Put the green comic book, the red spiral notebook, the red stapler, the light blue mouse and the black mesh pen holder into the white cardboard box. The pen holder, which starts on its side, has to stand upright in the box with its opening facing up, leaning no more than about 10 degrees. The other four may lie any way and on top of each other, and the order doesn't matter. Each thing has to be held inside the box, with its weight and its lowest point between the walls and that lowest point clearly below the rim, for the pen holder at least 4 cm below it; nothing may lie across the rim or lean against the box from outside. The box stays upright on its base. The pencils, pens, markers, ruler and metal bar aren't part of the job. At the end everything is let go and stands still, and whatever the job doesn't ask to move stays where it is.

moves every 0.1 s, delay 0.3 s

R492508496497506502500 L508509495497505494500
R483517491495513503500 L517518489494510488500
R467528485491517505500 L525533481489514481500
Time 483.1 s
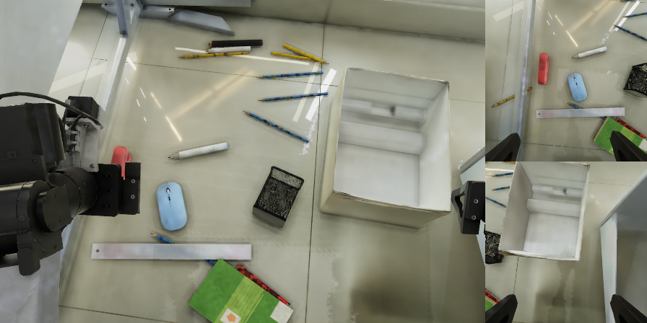C568 R586628289503586550600500493092 L449632297501589546600500497092

R458531480491520505500 L528541475487516476500
R453532478492521505500 L530544470485517473500
R451536477492522506500 L532544467485518471500
R451538477492523506500 L533543466486518471464
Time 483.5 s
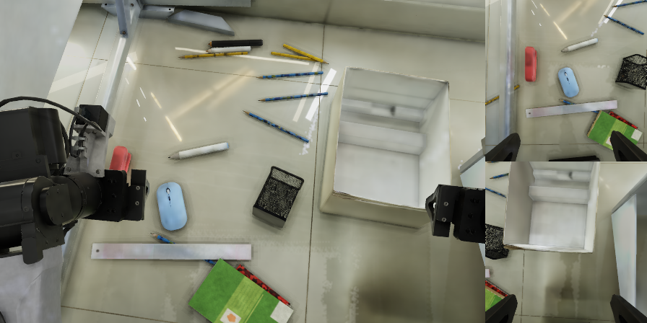C568 R577636287502591542599503488092 L452639295514591539599489491092

R450538479492523506500 L534545466485518470464
R449537479492523505460 L533546466484517469481
R447538480492523505460 L532545466485517468500
R446542480491522504472 L530544464485516468500
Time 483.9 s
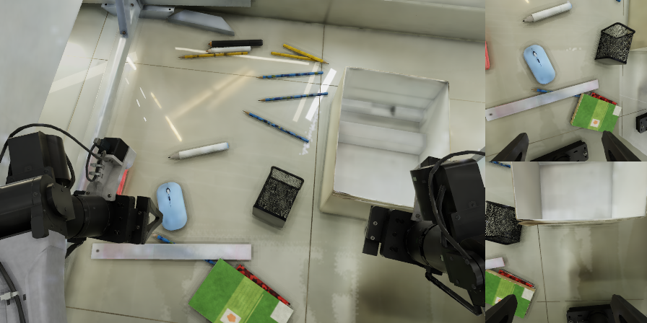C568 R557650279501596528597506477092 L458655287540589521591464481067

R445544479490522504492 L529542464486515468500
R445544478490521504500 L524539466487513469500
R443544476490520505500 L518536468489510470500
R445544474490519505500 L508530475491505474500
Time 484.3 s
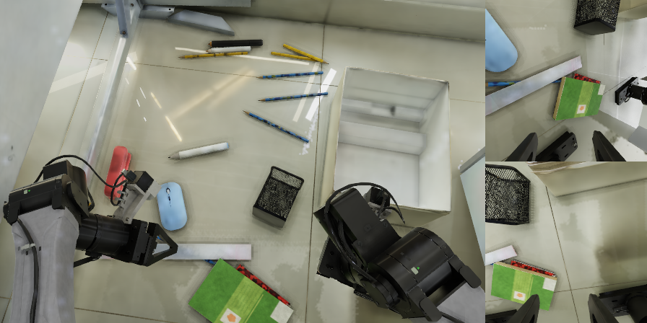C568 R538663270501599517593506464047 L466674277564577496574437478057

R447544473490517504500 L502524480493501478500
R455541476491514503500 L507516485495499484500
R463540479492511502500 L515511486495498489500
R481536484494507500500 L517501489496499492500
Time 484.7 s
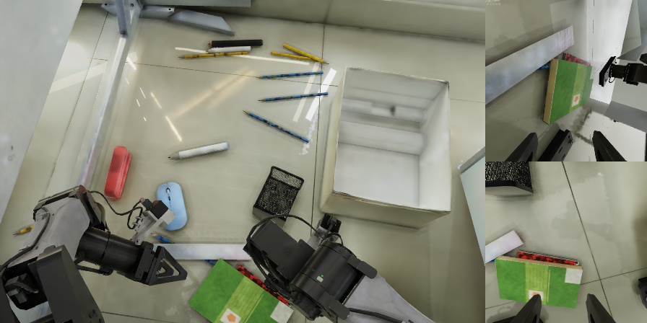C568 R520677263500600508587504451045 L469689267580556478554417484057

R496534487495504497500 L513495493496498493500
R503522491496503497500 L510492495495498493500
R504512493497501497500 L510490493494498493500
R502505494498501498500 L510489492493498493500
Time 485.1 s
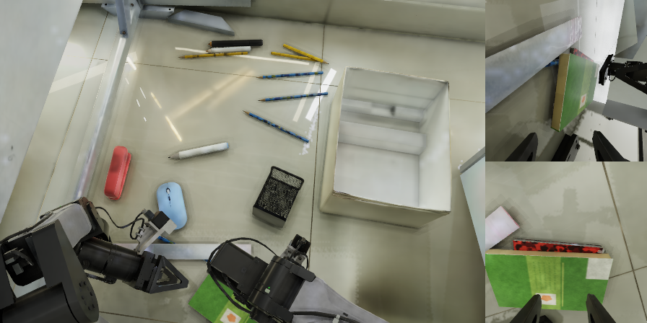C568 R510690258499600502583502444045 L469695265583552478549414484057

R504504494497500498500 L510489492493498493500
R505504493497500497500 L509489492493499494500
R506504492497500496500 L507490492494500495500
R506503493497500496500 L505490493495500496500
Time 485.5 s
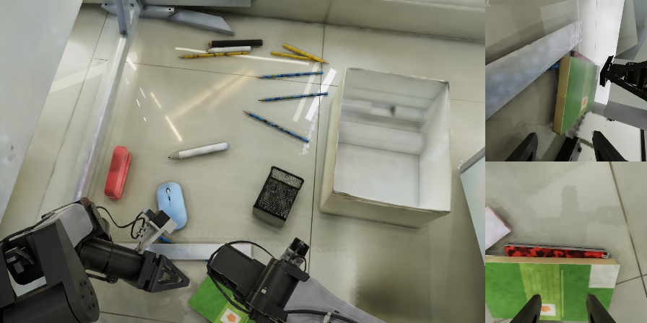C568 R509693258498600502582502443045 L470696265583551479548414484057

R506503493497500497500 L503493494496500497500
R506502495497500497500 L502495496497500498500
R506501496498500497500 L501498498
R505500497
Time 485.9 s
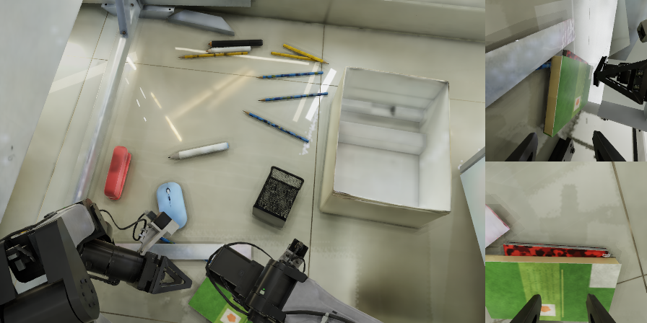C568 R509694257499600501582502443045 L472694264586547478545412487057

R504499498
R502499499
hold
hold
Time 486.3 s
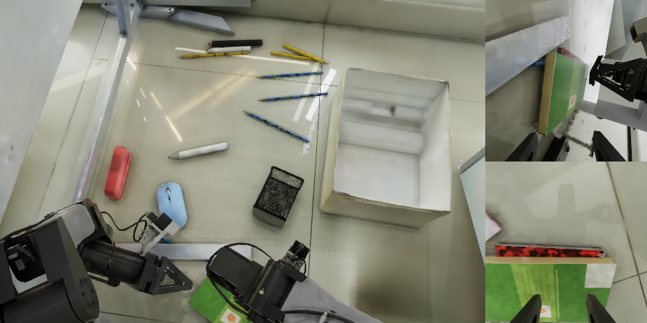C568 R510694256501600499582499443045 L472693263586545477544411489057

hold
hold
hold
hold
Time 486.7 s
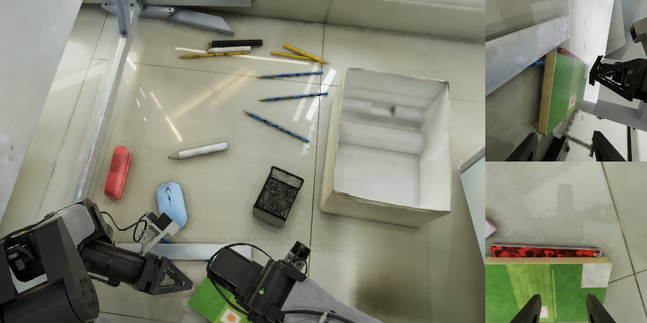C568 R511694255502600499582498443045 L472693263586545477543411489057

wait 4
R498509503501500502500 L502508501501500501500
R498518506502500503500 L504516502502499502500
R501524504501500502500 L507522502503499502500
R504526504500500501500 L507524503503499502500
R500518505 L507521503502499502500
R497510506502500503500 L506518502501499501500
R495505507502500504500 L504512504
R496505507502500504500 L501508505502497501500
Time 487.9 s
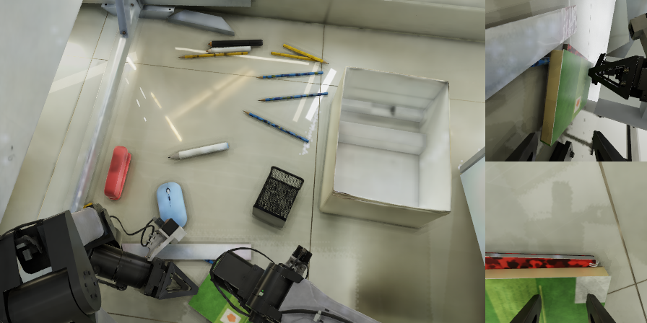C568 R513700254504600497582495443045 L475697261586544475543410489057

R496505507502500503500 L505505507503496502500
R495505507502500503500 L510505507503496502500
R496505507502500503500 L514504505503497502500
R497505506502500503500 L515502505505498503500
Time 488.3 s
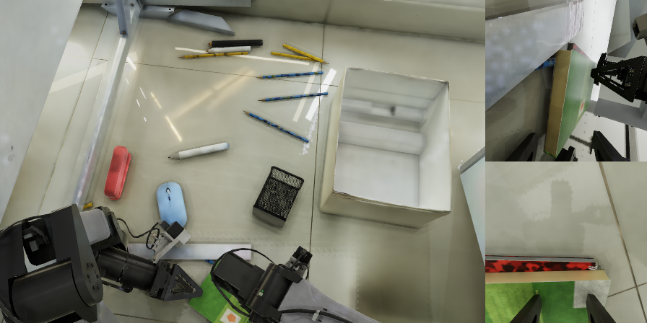C568 R513701254504600497582495443045 L477700260587543475542410491057

R497505506502500502500 L512498506506498502500
R497504505 L511493505505498500500
R497504505 L510491506503497497500
R497504505 L511488507501496496500
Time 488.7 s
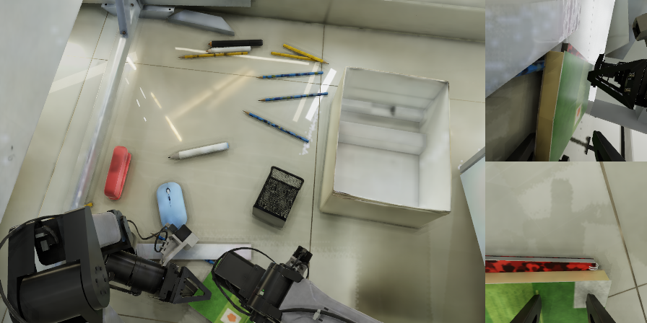C568 R513701254504600497582495443045 L481700259587542474542409493056

R497504505 L514490505501496496500
R497504505 L517491502500496496500
R497504505 L515491503500495497500
R497505505 L511491505501495497500
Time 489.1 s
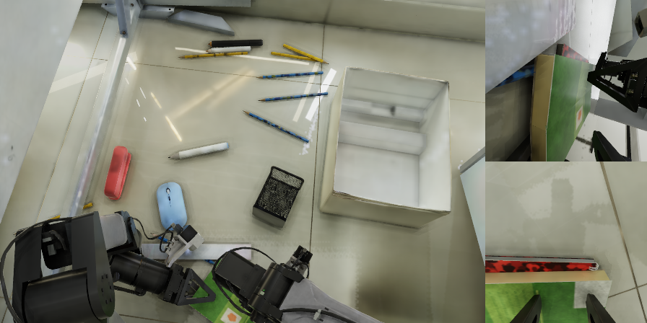C568 R513701254503600497582495443045 L483700258586543473542410489056

R497505505 L509491505501494496500
R497505505 L508491505501495496500
R497505505 L508491505501495496500
R497505505 L507491505501495496500
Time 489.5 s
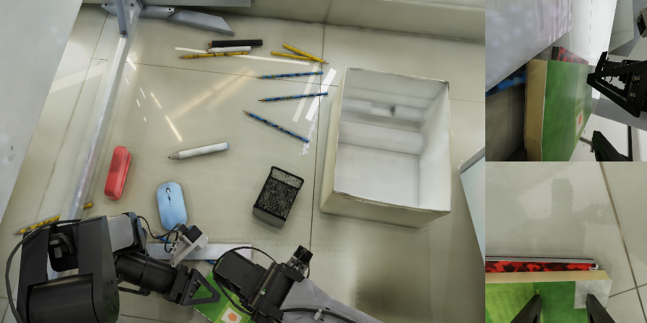C568 R513701254503600497582495443045 L485700258585544472543410488057

R497505504 L507491505501496496500
R497505505 L507491505501496496500
R497505505 L507491505501496496500
R497505504 L507491505501496496500
R497505504 L507491505500496497500
R497505504 L507491505500496497500
R497505504 L506491505501496496500
R497505504 L506491505501496496500
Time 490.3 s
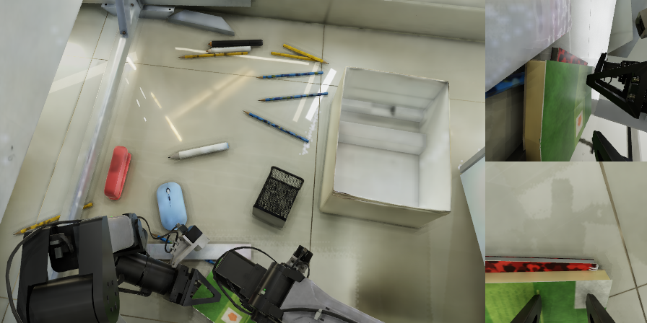C568 R513701254503600497582496443045 L485700258586544473542410489057

R497505504 L506491504500496496500
R497505504 L506491504500496496500
R497505504 L506491504500496496500
R497505504 L506491504500496496500
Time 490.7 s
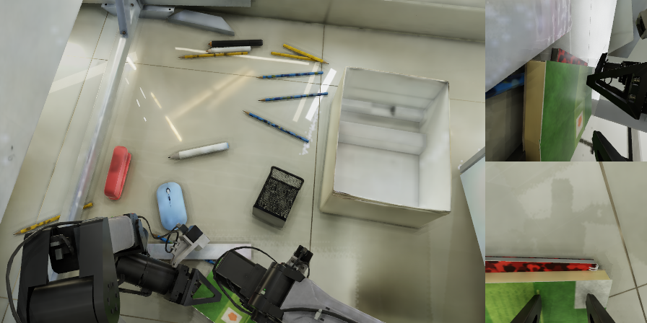C568 R513701254503600497582496443045 L485700258586544473543410488057

R497505504 L505491504500497496500
R496505504 L505491504500497496500
R496505504 L505491503499497496500
R496505504 L506491502499497496500
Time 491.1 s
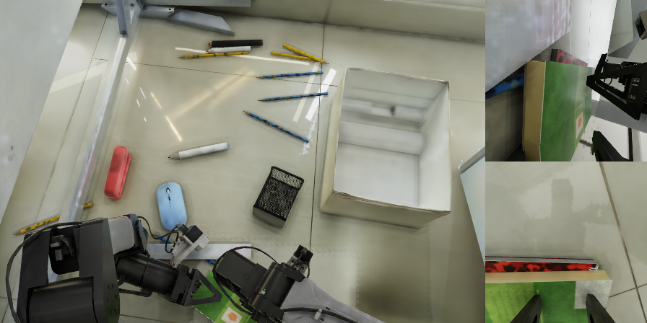C568 R513701254503600497582496443045 L486700259586544474543410488057

R496505504 L505492502499497496500
R496505504 L505492502499497496500
R496505504 L504492502498497497500
R496505504 L504492501498497497500
R496505504 L504492501498497497500
R496505504 L503493500498498497500
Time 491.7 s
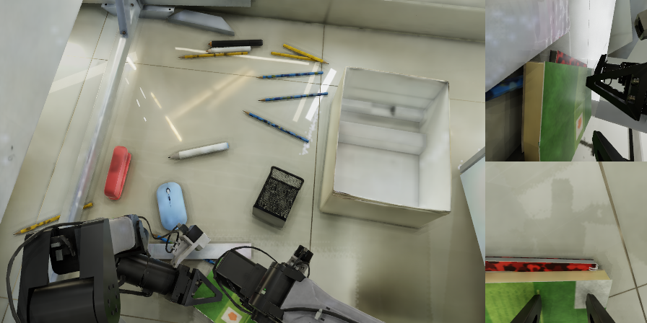C568 R513700254503600497582496443045 L486700259586544475542410488057

R496506504 L503493500498498498500
R496506504 L503493500498498498500
R496506504 L503493500498498498500
R496506504 L503494500498498498500
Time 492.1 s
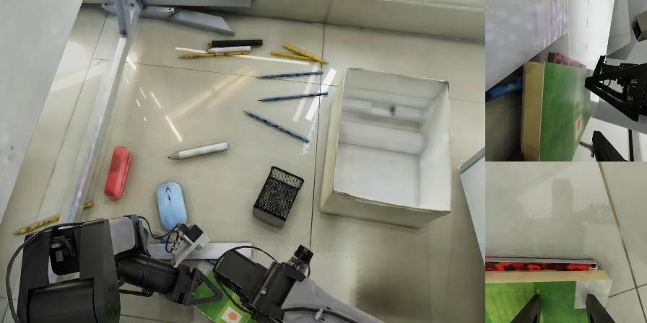C568 R513700254503600497582496443045 L486699259587543475542410488057

R496506504 L502495499498498498500
R496506503 L502495499498499498500
R496506503 L502495499498499498500
R496506503 L502495499498499498500
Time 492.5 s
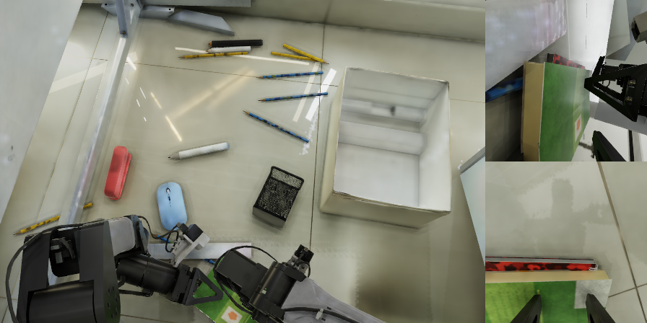C568 R513700255503600497582496443045 L486699259587543476541410488057

R496506503 L502495499498499498500
R496506503 L502495499498499498500
R496506503 L502495499
R496506503 L501496498
R496506503 L501496498
R496507503 L501496498
R501492501500499499500 L501496498498500499460
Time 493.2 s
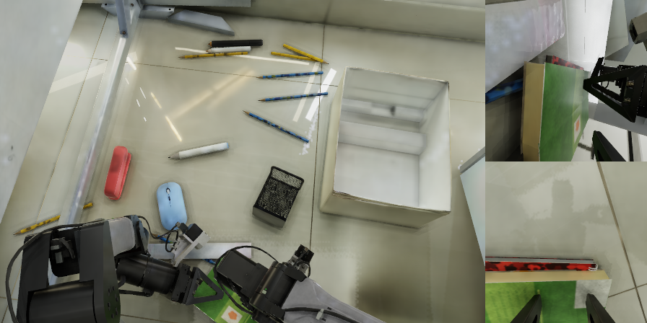C568 R514700255503600497582496443045 L487699260588542477541409488057

R505478498499499497500 L501497498498500499460
R506468504503494495500 L500497498498500500461
R505461512507489495500 L497504498501502502479
R506457522513481494500 L493514500506505506485
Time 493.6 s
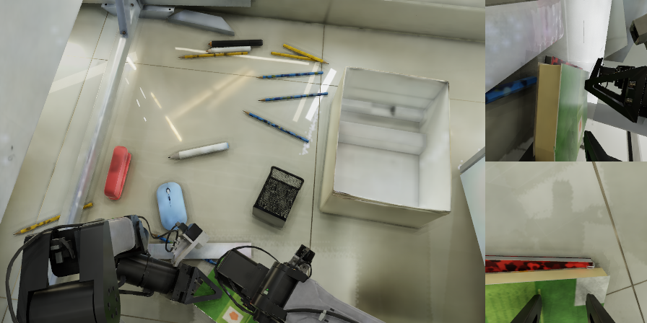C568 R514699254504600497582495443044 L487698260589540477539409490030

R514455525516475490500 L491516500507505507486
R521457526519471487500 L491516500506505507486
R523458528520469485500 L492516500506505507490
R524459529520468484500 L492515500506505507490
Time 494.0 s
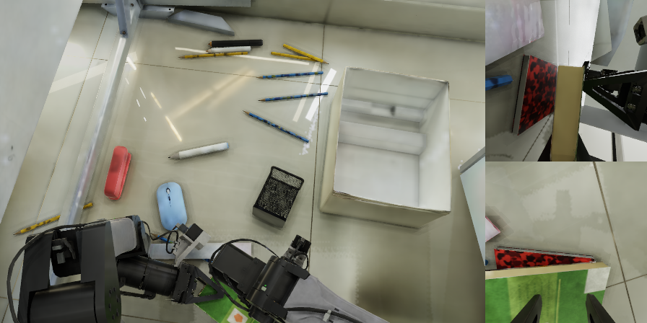C568 R513692258506600503587497451044 L489694259592534478534406497015

R522459531521468483500 L493513500505505506490
R520458531521468483511 L494499499502504505490
R519457531522468483511 L495486497499503505490
R518457531522469483506 L499476504499500505490
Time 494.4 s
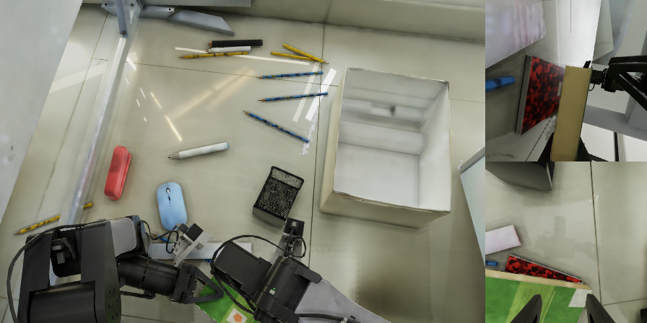C568 R518685266513597522597493477044 L489694259591535478535406496015

R517458532522469482500 L503468511496496505490
R515460532523470482500 L511460524493491503490
R514460532523470482500 L519453535491486501490
R512458532524471482500 L523444545490483499490
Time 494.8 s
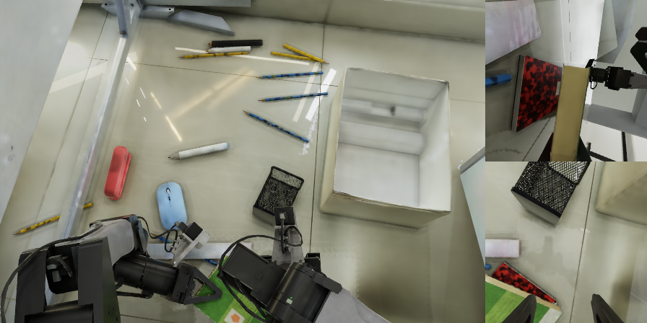C568 R522676273515589542598480506055 L488692259589540478539409490015

R510455533524471482500 L524437552490480497490
R508454533525472482500 L523436562491478495490
R506453532525473482500 L522438566492478494490
R505453531525474483500 L520446571494478495490
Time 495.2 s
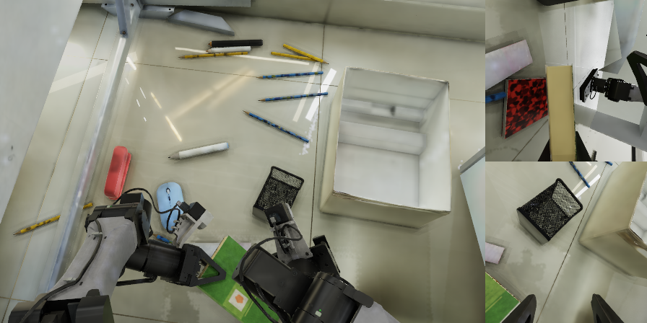C568 R526669280514579560587462530055 L491682269585551485550414490015

R503452530525476484500 L518453574495478496490
R502457530524480488500 L516465571493478499490
R501461529522484491500 L516476569491478501490
R502475528516491496500 L521482558486479502490
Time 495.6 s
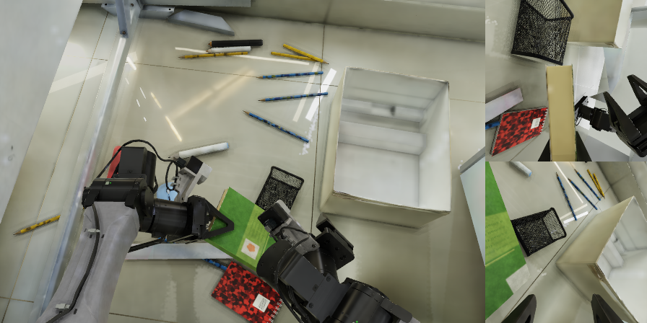C568 R529663286508567573570444544055 L494670287584555499555416499015

R502485527510496500500 L526480550483480503490
R497486520508498503500 L532472537482482502490
R493486513506498505500 L536466526480483501490
R491486507506498505500 L536463513483488497490
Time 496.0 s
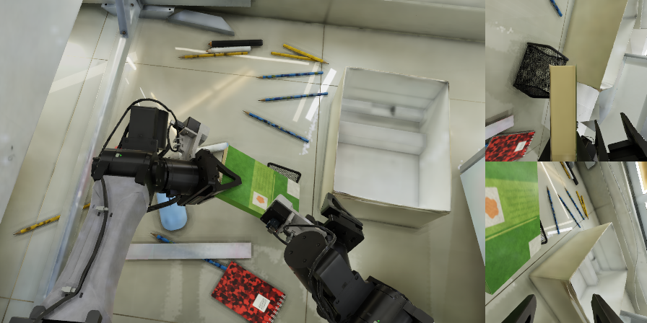C568 R533659295504555583553428545055 L498663308577563513560422518015

R493486506505498505500 L534464505486493495490
R494487505505499505500 L524477500490496495490
R494487505505499505500 L516486499492498495490
R496488504504500504500 L511493498493499495490
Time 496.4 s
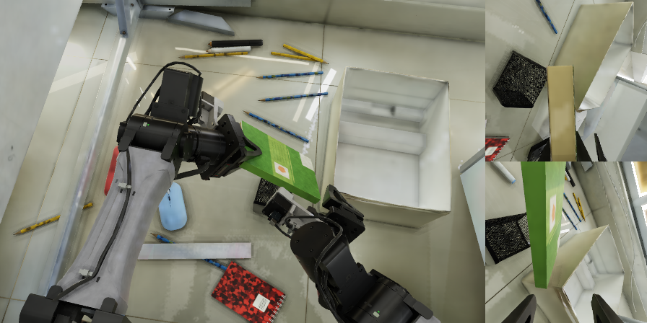C568 R533659298503554584552427544055 L507655317571569516561429535015

R497490502503500503500 L510492500495500494490
R498493501502500502500 L511490501497501494490
R499493501 L512489501498501493490
R499494501 L511490501498502494490
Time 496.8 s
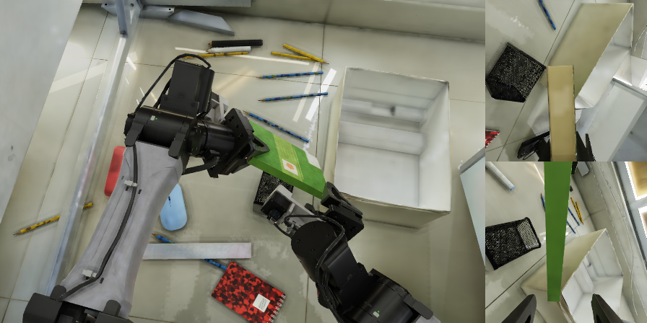C568 R532658299501552586553427543055 L509653317570570515560431541015

R499495500 L510491499499502494490
R500495500 L508493499500502495490
R500495500 L504496498500502497490
R499495500 L502498499
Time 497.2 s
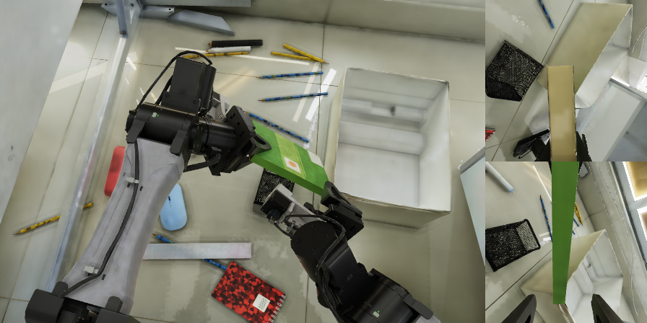C568 R532657299501551586554427543055 L510652317571569515559431543015

R499495500
R499496500
R500497500
R500498500
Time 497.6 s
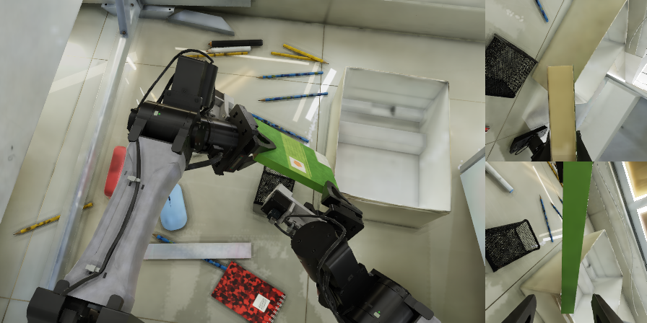C568 R532657299501551586554427542055 L512650317574566512556429543015

hold
hold
hold
hold
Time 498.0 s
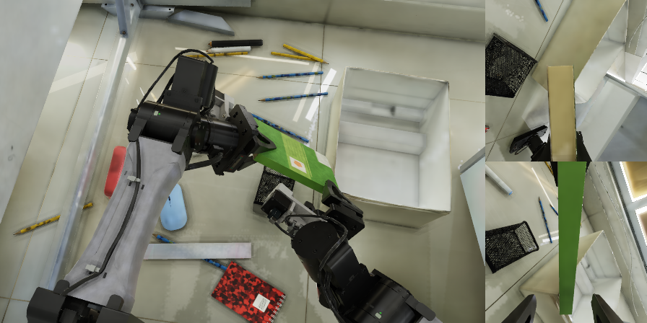C568 R532656299500550586555427542055 L512650317574566512556429543015

hold
R495499509502498504500
R490498517504495508500
R492502522503496506500
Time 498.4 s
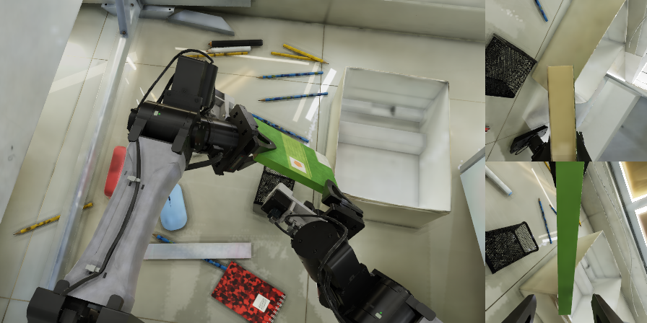C568 R532656299500550587555427542055 L512650317574566512557429542015

R495511522501497503500
R496519517499498499500
R498520514498499498500
R498516509
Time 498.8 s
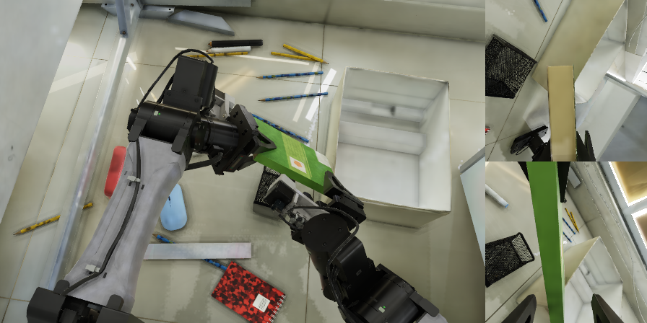C568 R531653302496547588559430540055 L512650317574566512557429542015

R499514505498499498500
R499512503
R500512502
R500512502
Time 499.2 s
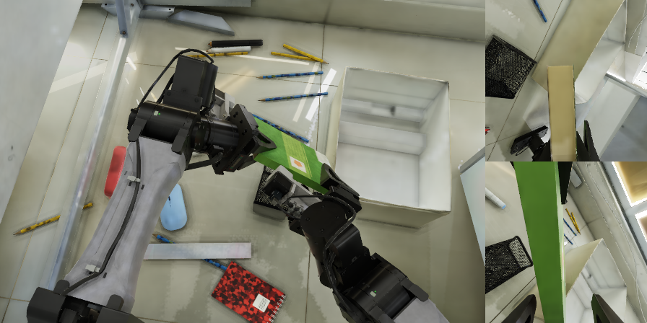C568 R530656307496547588559430540055 L512650317574566513557429542015

R500512502
R500512501498499498500
R501511500
R502509499
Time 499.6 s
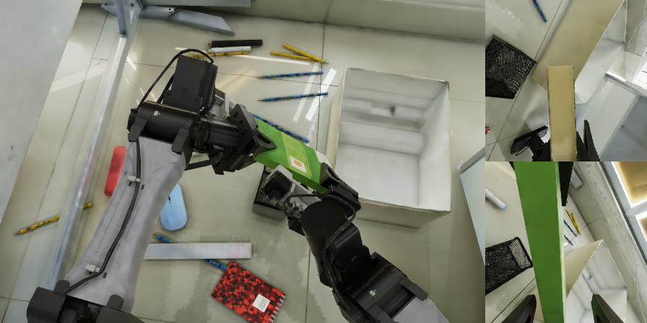C568 R530656307495547588559430541055 L512650317574566513557429542015

R501506499
R500503499
hold
hold
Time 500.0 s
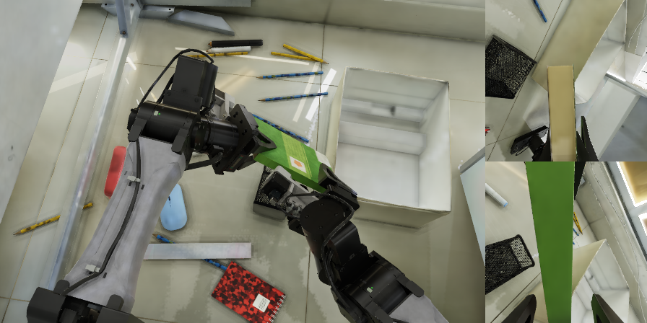C568 R530658307495548587558430542055 L512650317574566513557429542015

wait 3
R500500500500500500460
R500500500500500500460
R500500500500500500464
R500499500500501500484
